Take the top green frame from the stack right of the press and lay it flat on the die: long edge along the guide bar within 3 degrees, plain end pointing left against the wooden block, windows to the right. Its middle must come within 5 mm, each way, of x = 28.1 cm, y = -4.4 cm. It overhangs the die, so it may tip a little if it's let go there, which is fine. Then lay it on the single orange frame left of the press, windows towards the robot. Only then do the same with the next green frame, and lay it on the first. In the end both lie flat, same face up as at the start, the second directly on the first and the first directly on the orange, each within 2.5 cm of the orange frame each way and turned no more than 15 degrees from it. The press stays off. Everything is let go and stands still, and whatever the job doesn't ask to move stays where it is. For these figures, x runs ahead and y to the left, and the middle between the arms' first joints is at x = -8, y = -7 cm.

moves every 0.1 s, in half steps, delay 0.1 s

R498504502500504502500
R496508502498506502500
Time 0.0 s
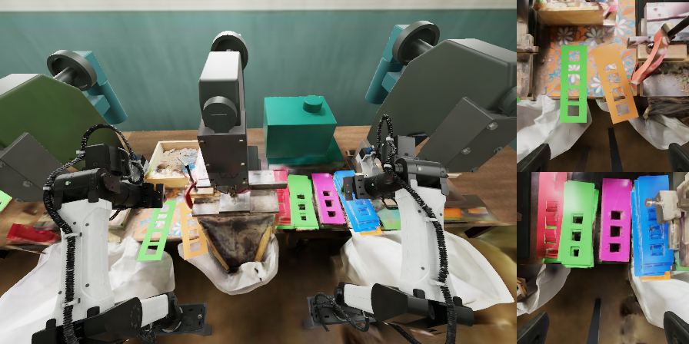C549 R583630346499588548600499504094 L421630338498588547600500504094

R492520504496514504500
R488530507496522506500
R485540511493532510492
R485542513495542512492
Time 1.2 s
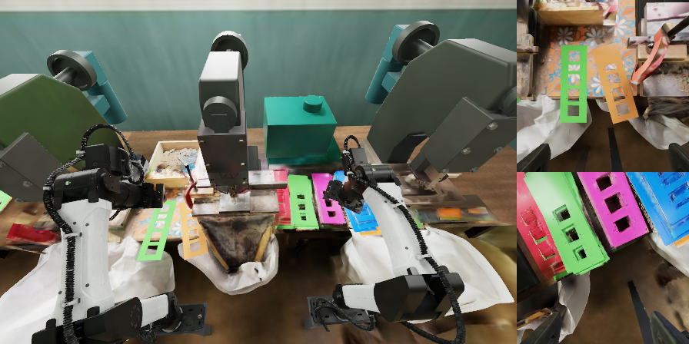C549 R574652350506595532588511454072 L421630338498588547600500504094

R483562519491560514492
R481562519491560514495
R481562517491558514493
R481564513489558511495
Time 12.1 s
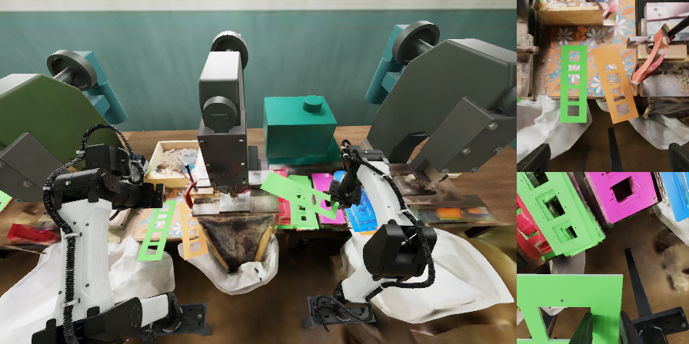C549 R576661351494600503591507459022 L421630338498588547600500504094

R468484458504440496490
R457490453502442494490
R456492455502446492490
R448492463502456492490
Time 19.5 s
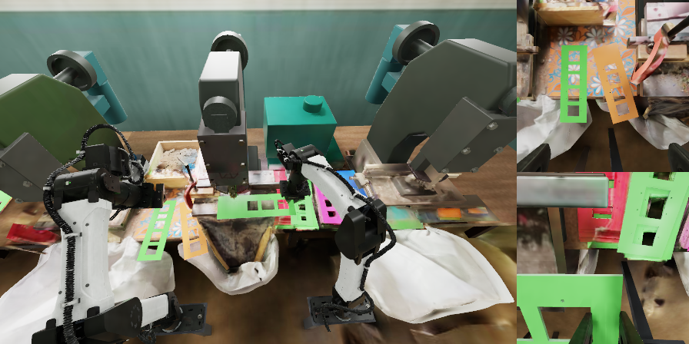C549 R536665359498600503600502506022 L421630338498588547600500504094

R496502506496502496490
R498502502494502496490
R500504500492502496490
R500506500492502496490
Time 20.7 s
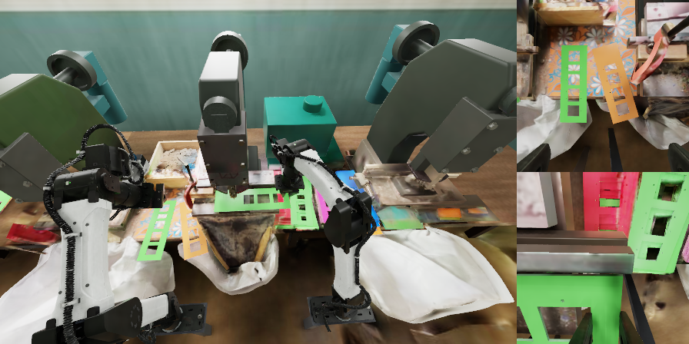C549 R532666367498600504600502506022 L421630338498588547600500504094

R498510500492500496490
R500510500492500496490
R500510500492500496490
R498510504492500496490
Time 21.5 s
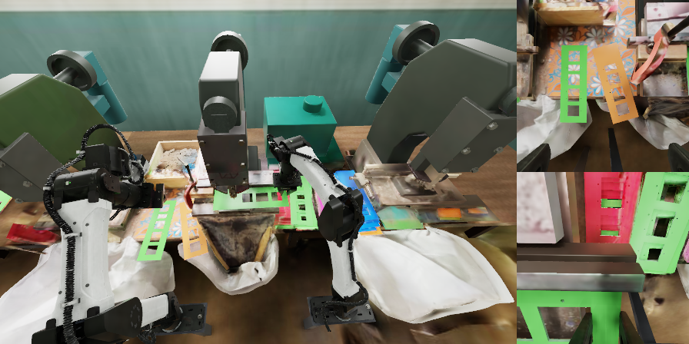C549 R531667369499600500600501506022 L421630338498588547600500504094

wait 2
R496502502
R492504504500500500490
R488504503
R484506503
R480506501
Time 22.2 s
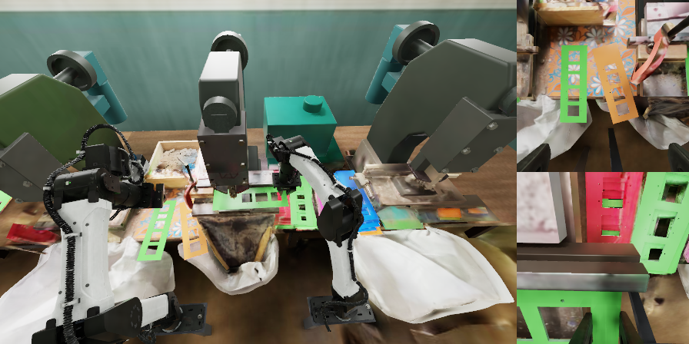C549 R530667369499600500600501506022 L421630338498588547600500504094

R480506499
R476506497
R500500500500500500490
R500500500
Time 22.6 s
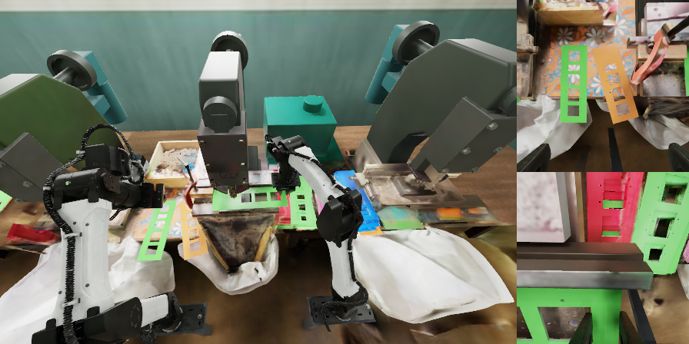C549 R530666369500600501600500506022 L421630338498588547600500504094

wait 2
R496504502
R494506504498502500490
R494508508
R491508512
R489510515
R489512517
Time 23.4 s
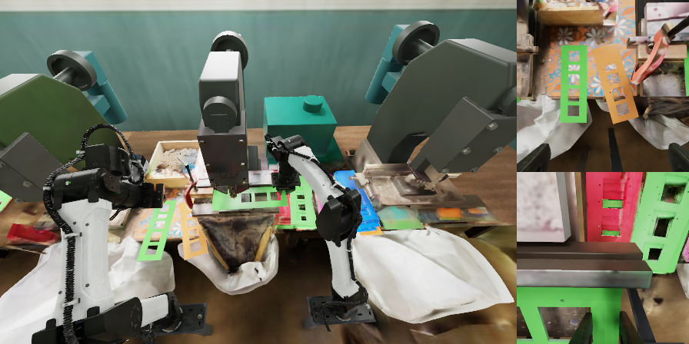C549 R530666369500600500600500506022 L421630338498588547600500504094

R500500500500500500490
hold
hold
hold
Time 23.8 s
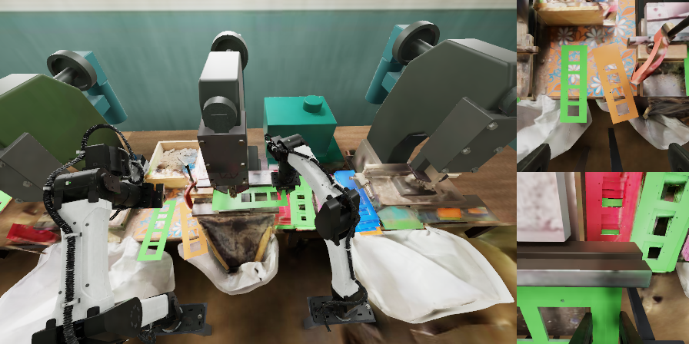C549 R530666369501600499600499506022 L421630338498588547600500504094

L508504496
R500504500 L518508493
R500506502498500500490 L539516484504500500491
R500508502 L553522477506498500491
R500508502 L564520472512494503484
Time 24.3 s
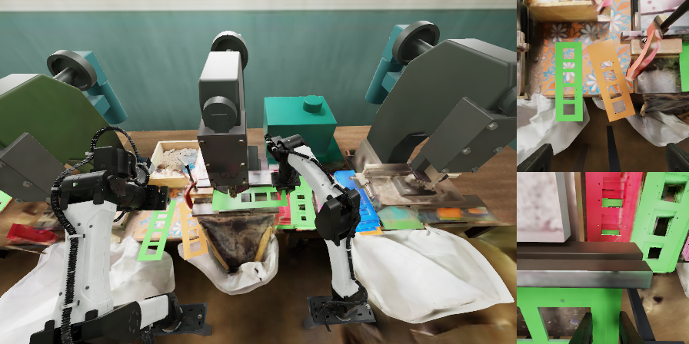C549 R530666369501600500600499506022 L425633337500589546600499502088

R500508502 L566518474514492503489
R500508502 L557520481514488501494
R500508502 L553522485514484501488
R500508502 L553522485514482501488
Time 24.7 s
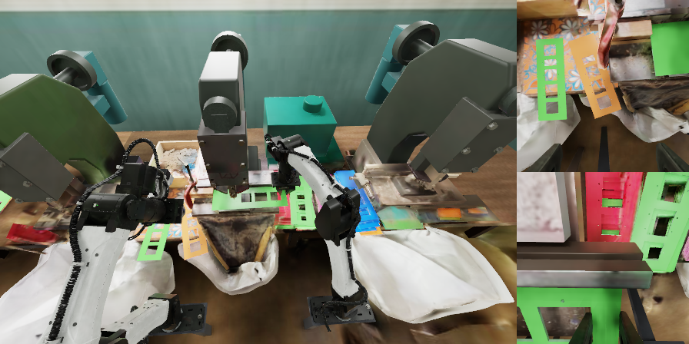C549 R530666369501600500600499506022 L439637331502587549600500497072

R500508502 L559524483514484501494
R500508502 L533512492514482501500
R500508502498500498514 L530510496514480501491
R500508502498500498514 L540512496514480501491
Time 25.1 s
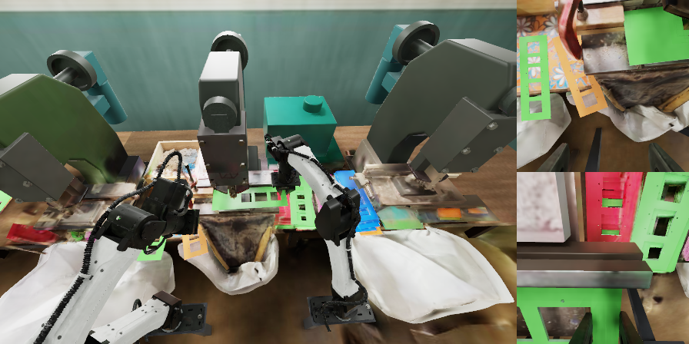C549 R530666369501600500600499506022 L450642327501586551600500497061

R500508502498500498512 L561520489514484501495
R502502496 L566520494512484499494
R502498492498500498500 L564520502512480499495
R502490492 L566520508510480501500
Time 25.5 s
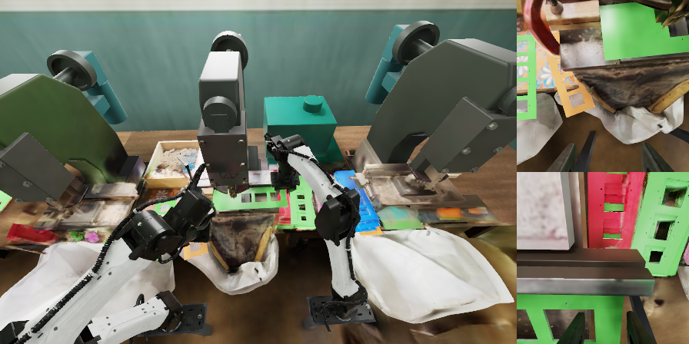C549 R529666370500600501600500506035 L462645323502584554600500496051

R509478490502502500500 L570518510510480501500
R515468487506504502500 L571514512510482501500
R521456485508506502500 L575506516510484499500
R521456485508506502500 L551490519512486495500
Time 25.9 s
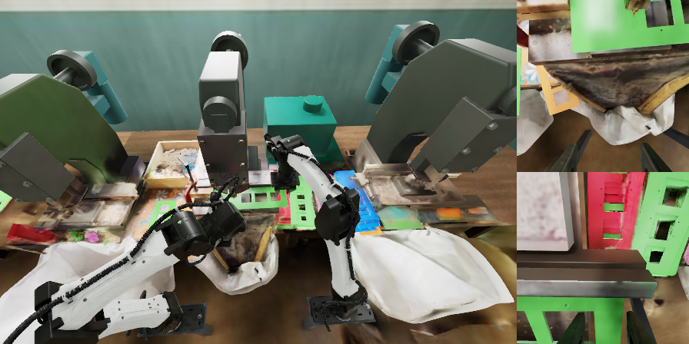C549 R529667370500600501600500506035 L475650322498585553600503499050

R537448484512512503500 L553486519512486495500
R557448479512520503500 L561486517512488495500
R575450478512526501500 L579492517510492499500
R563454488512522501500 L555496513508492500500
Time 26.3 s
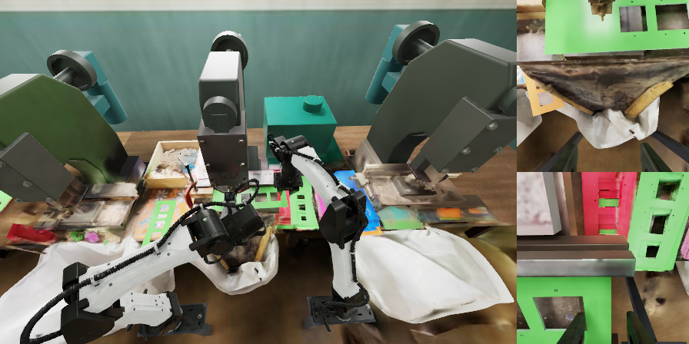C549 R533664367500600502600500502035 L486651324498584554600501502050

R569460488512526499500 L555496517510492501500
R577468484508530498500 L561492519512492499500
R597470479508536496500 L579494522512494499500
R577466486510528497500 L555496517510494501500
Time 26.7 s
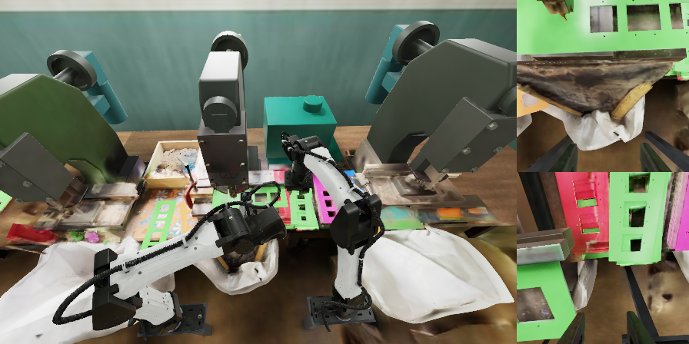C549 R543663366500600503599500489035 L497652325498584555600501503050

R565466486510528497500 L553496523510494501500
R559472483508530496500 L559492527512494501500
R565478478506534496500 L576494532512496503500
R563480480506540498500 L578504536512496505500
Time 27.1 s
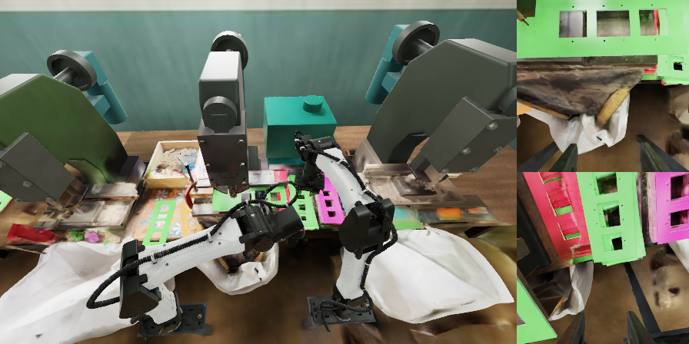C549 R552662365502600505597500476035 L508653327499583556600499504050

R553478483508542498500 L574506540514496507500
R539480484506540498500 L566502542514496507500
R533486484506544498500 L559500551516496505500
R533488482504548500500 L553502561518496507500
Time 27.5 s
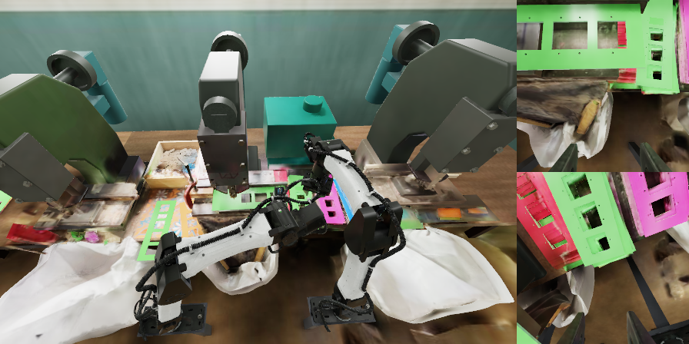C549 R558663363502600504591499459035 L523655333500581559600497504050

R531486482504542500500 L535504554516498507500
R533484482506546500500 L522506567518498507500
R533486482506550500500 L511506583518498507500
R527484482504542500500 L508500577518498505500
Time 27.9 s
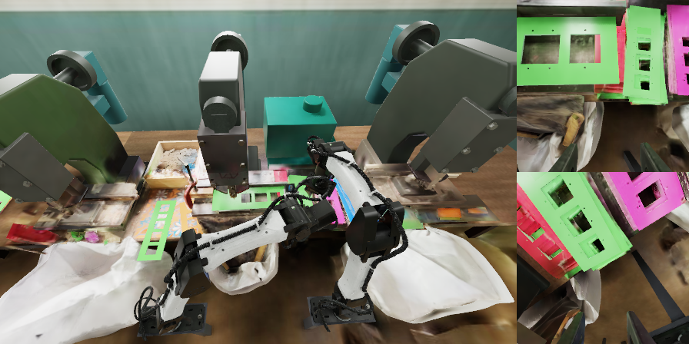C549 R561665362503600502581499442035 L530657339500578563600497504050

R529486484504544500505 L499502584520498503500
R529488482504548500505 L493504584520500503500
R527488480504540500500 L492506570518500503500
R527486480504544502500 L486512569516498505500
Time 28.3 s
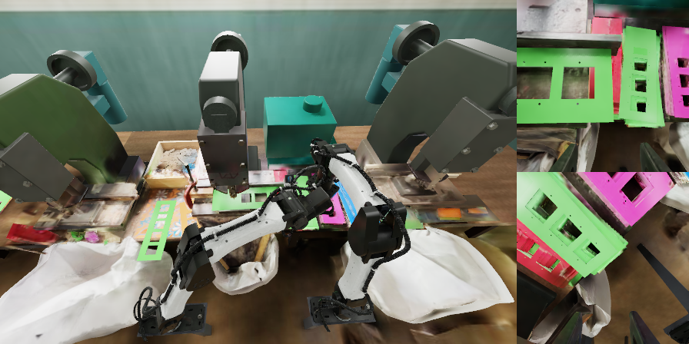C549 R563667361503600500568498427039 L531657350501574567600494505050

R527484482504546502500 L486512563514500505500
R523484481504540502500 L491508552512500505500
R523486479504544502500 L489512547512500507500
R525490477502548504500 L490514543510500507500
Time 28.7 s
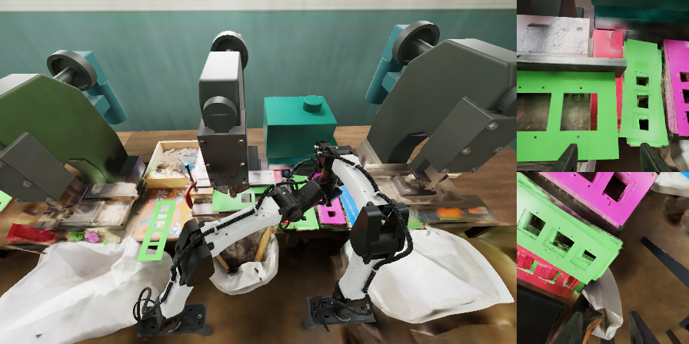C549 R566668360503600499553498415039 L530658358502571570600493505050

R521486479504540502500 L490516533508498506500
R521486479504542504500 L490516528506498508500
R519486479504542504500 L491516522506498508500
R519486479502540504500 L493518518504498508500
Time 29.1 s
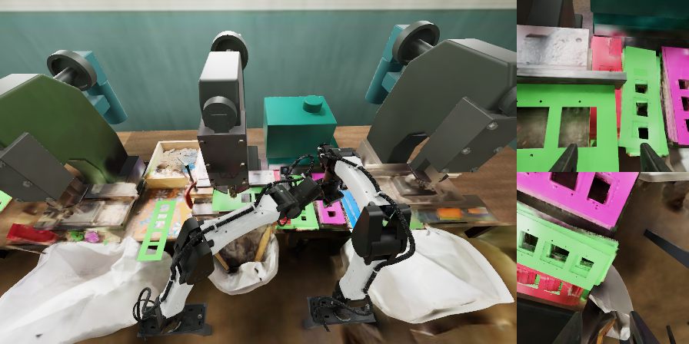C549 R569670359503600498537497407039 L529658361503569572600491504050

R519486479502540504505 L491520518504498508500
R517488479502538504505 L489522515503498510500
R517488477502538504500 L489522515501498510500
R515486479502534504500 L489522515501498510500
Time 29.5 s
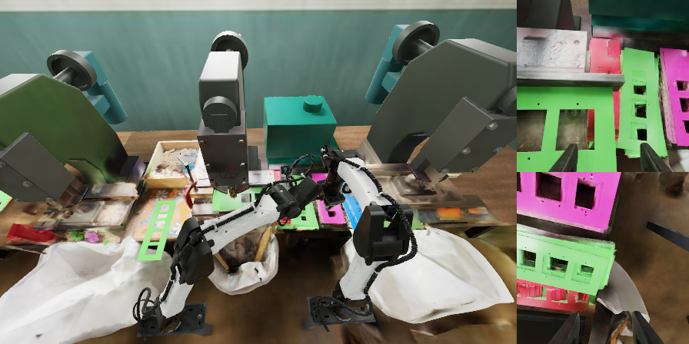C549 R571672358502600497520497402043 L530658362503569572600491504050

R513484481502530502500 L489520515501496510500
R509480482504522502500 L489520513501498510500
R507480482504514502500 L489520513501498510500
R507478482502510502500 L489518513502498508500
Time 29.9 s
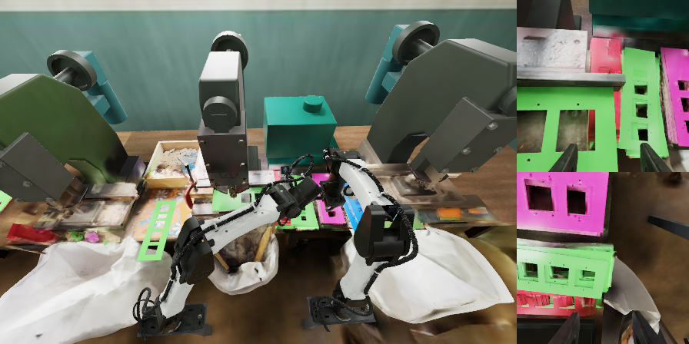C549 R572673358501600497509497400043 L530658362503569572600491504050

R507476482502508502500 L489518513502496508500
R507478482502506502500 L489518513502496508500
R505478482502506502500 L489518513502496508500
R505478482502506502500 L491518512502498508500
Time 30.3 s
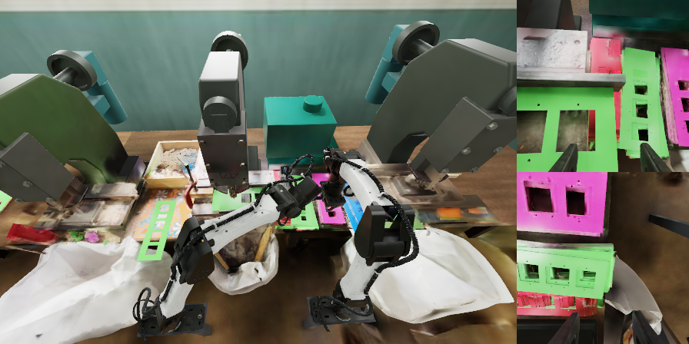C549 R572673358501600497508497400043 L530658362503569572600492504050

R505478482502506502500 L491518512502498508500
R505478482502506502500 L491516512502498508500
R505478482 L491516510502498508500
R505480482 L491516510502498508500
R505484482 L491514510502498508500
